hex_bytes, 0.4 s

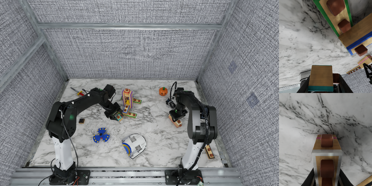R 249 829 462, -1 100 -3, 86 2 50, 31. L -124 796 457, 50 86 -13, 73 -33 60, 42. Camera 869, 0 77 64, 100 -1 0

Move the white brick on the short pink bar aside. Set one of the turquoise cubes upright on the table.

80080080081380B801FFF75375092C9178A54D8FFF
